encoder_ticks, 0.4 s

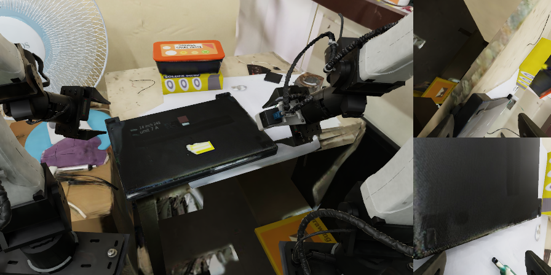R joints -2 83 35 -14 -36 -115, 298 -143 48, 40 57 -72, 70 31 64, 78. L joints 26 86 31 -7 45 -58, 303 245 40, 60 -49 -63, 69 -8 72, 64. Camera -196 0 439, 74 1 -67, 3 -100 3
2023,2995,2442,1893,1644,744,78,2341,3025,2397,1966,2555,1385,64

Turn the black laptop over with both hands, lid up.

2021,2979,2409,1888,1606,750,79,2315,3017,2388,2014,2543,1365,63
